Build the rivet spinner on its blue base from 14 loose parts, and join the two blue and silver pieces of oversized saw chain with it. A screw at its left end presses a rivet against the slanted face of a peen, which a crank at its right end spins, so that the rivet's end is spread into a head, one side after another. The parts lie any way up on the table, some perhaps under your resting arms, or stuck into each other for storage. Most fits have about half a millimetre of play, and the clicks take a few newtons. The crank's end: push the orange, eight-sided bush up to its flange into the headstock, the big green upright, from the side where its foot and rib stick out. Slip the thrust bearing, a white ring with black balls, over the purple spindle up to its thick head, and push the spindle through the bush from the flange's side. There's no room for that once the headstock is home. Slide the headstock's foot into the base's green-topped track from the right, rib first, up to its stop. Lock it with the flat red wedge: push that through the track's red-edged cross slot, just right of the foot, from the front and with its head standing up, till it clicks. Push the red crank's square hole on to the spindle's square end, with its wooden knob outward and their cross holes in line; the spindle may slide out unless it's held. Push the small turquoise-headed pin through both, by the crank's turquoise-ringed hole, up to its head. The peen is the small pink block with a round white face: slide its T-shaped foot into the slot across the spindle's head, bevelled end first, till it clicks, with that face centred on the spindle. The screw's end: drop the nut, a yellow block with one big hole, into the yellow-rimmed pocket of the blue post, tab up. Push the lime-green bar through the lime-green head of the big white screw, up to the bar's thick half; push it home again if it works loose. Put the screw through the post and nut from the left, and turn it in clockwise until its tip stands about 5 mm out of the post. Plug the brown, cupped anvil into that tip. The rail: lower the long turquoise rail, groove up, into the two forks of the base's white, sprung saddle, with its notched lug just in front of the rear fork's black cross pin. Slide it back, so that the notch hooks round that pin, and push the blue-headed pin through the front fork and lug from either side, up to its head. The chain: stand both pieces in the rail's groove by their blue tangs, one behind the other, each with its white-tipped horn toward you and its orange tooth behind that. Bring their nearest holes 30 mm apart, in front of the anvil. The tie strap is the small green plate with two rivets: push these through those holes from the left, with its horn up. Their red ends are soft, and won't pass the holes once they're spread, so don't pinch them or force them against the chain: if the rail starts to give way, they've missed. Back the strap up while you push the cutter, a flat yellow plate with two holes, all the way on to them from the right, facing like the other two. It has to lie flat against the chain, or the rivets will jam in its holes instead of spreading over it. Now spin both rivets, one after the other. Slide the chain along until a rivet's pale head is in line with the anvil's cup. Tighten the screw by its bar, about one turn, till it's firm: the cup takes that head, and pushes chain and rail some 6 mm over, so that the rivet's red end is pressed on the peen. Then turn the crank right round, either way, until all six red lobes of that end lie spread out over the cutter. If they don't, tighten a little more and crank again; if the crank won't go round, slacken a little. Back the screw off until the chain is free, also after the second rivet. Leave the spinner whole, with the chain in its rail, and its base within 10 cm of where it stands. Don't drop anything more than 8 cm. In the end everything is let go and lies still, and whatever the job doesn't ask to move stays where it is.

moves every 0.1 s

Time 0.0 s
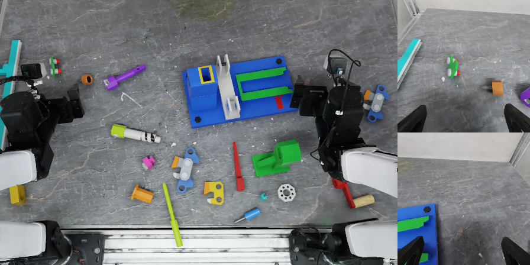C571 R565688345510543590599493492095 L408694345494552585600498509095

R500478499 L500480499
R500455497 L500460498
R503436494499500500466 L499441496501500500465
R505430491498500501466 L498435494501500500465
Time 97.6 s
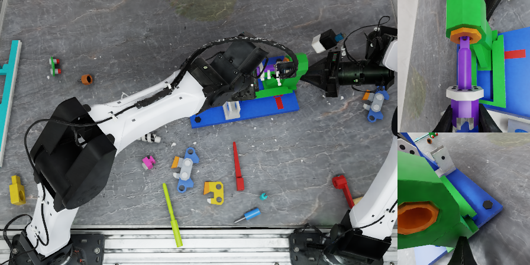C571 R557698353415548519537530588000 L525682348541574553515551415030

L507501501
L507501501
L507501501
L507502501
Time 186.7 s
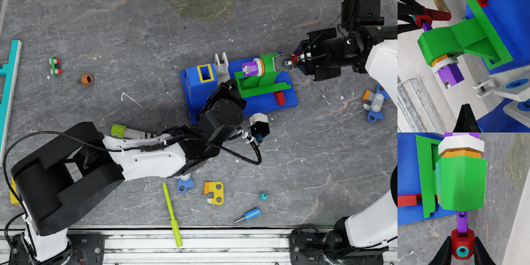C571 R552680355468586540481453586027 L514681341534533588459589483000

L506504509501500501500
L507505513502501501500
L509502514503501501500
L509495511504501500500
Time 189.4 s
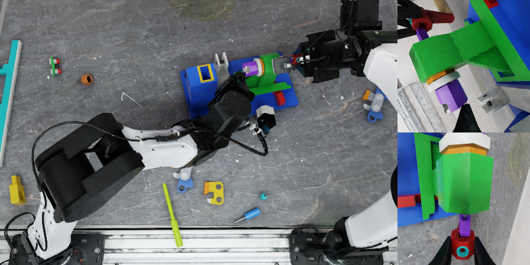C571 R552682355468585542481451585027 L519684347534531589457589485000

R500494498503500502490
R500495498
R500498498
hold
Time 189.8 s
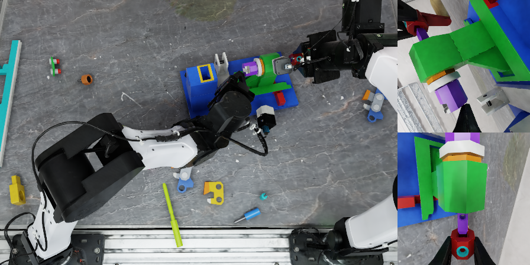C571 R551680354467584544481449584027 L519684347534531589457589485000

hold
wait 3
R499501499
R497500499
R497500499
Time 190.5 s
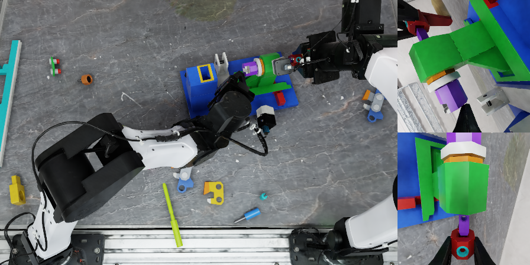C571 R551680354466583543481449584027 L519684347534531589457589485000

hold
hold
hold
R497499500
R496499499
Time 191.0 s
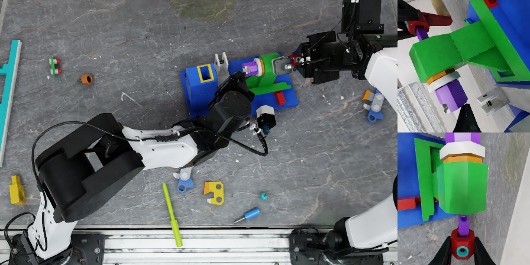C571 R551680354466583544482449584027 L519684347534531589457589485000

R496499499
R496500499
R498499500
hold
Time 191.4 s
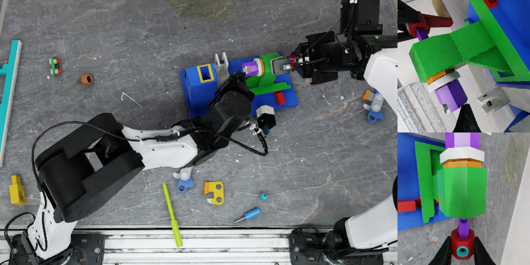C571 R550680354466583544482449584027 L519684347534531589457589485000

hold
R496500500500499499508
R493500499
R494500499
R494500499
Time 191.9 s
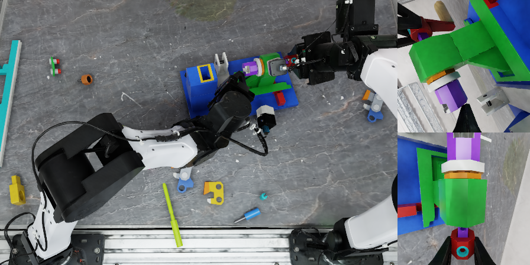C571 R548680353465583543481449584027 L519684347534531589457589485000

R495500499
R496500499
R495500499
R494500499
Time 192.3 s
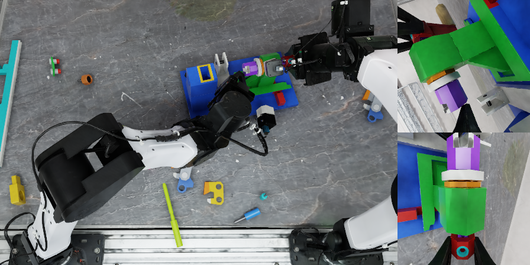C571 R546680353465583543481449584027 L519684347534531589457589485000

R495500499
R494500499
R494500499
R495500499
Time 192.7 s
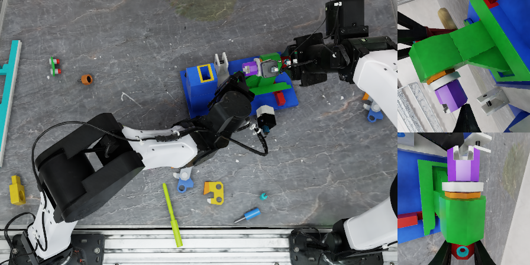C571 R544680353465583543481449584027 L519684347534531589457589485000

R495500499
R494500499
R495500499
R495500499
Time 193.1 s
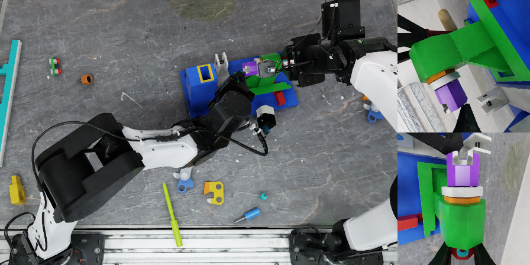C571 R543680352467584543482449584027 L519684347534531589457589485000

R495500499
R495500499
R495500499
R495500499
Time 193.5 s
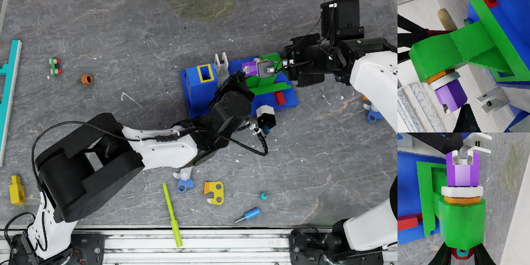C571 R543680352468584544482449584027 L519684347534531589457589485000

R496500499
R496500499
R496500499
R496500499
R496500499
R496500499
R496500499
R497501499
R498501499 L494499495
R500500500500500500500 L488498492
R500500500500500500522 L485495483
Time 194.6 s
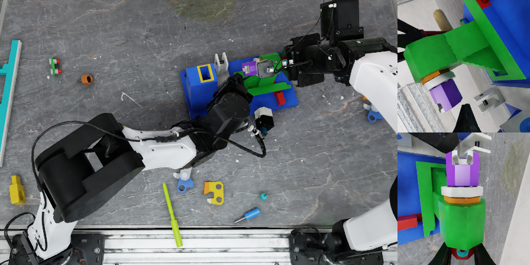C571 R543680353468584544482449584031 L518686346534533588456588484000

R500500500500500500522 L485487477
R500501498499500500514 L491479483503500497500
R502502498 L496479490503499497500
R505495494 L498485495503499497500
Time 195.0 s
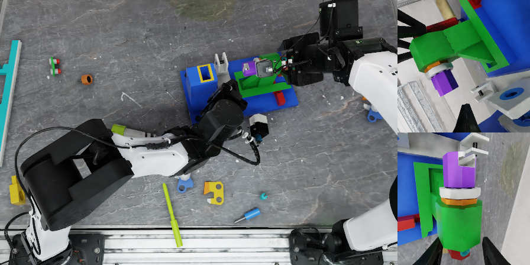C571 R543680353468583545481448583048 L515684342535533588456588485000

R507490491 L496491497
R509486489 L496491497
R510487492 L496492497
R513490495500502497500 L497492497
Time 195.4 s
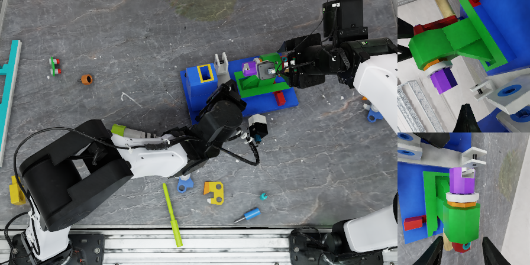C571 R541676350464583543481448583048 L514684342534532588456589485000

R516492497500502496500 L499491498
R517492498500503496500 L500493499
R518490500501503496500 L499498500
R519489501501503496500
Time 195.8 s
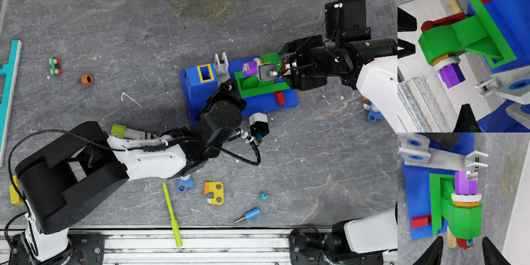C571 R541675347464583542481450584048 L514681342534530589458590486000

R519488501501503496500 L499503499
R518488503502502496500 L500502500
R518489505503503496500
R517491507503503496500
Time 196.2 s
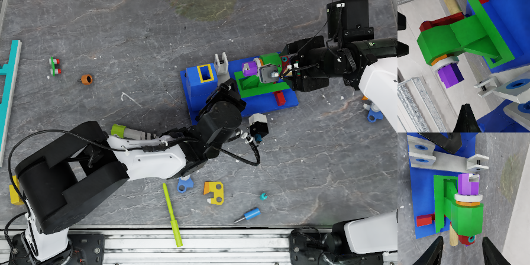C571 R541673346463584541480450584048 L514682342534530589458590486000

R517493507503503496500
R517494508502503496500
R517494508502503496500
R515495507502503496500
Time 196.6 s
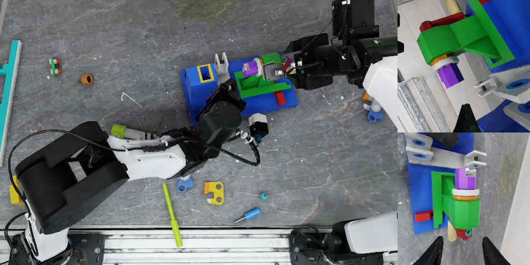C571 R544672347464583542481449584048 L514682342534530589458590486000

R510498504501502497500
R506502501500502497500
R504501501
R503501501
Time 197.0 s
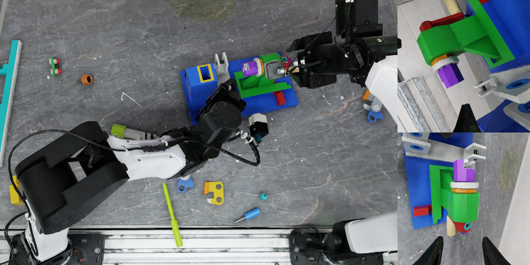C571 R545672347467584543480449584048 L514682342534530589458590486000

hold
hold
hold
hold
R500487501 L502502491494497499527
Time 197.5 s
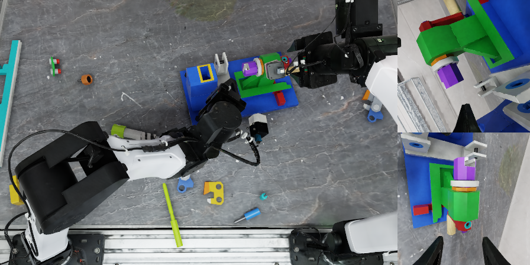C571 R546672347468584543480449584048 L514682342534531589458589485004

R500475500 L504502482488495498527
R500464500 L507500474484493496518
R501462498 L507494471483491494500
R501478494 L503495472481489494500
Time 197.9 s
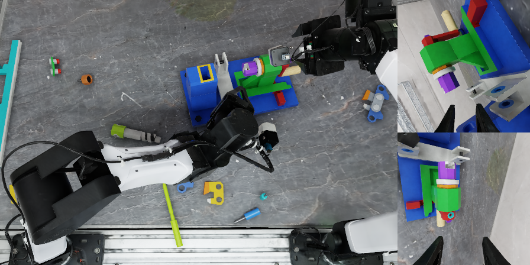C571 R546660350467582546481446582048 L518682334532542585462588471027

R501492492496500500500 L499501472480488495500
R501504491495500500500 L497505471479488496500
R501506493496500500500 L496507468478487497500
R500503496 L497506466477487496500
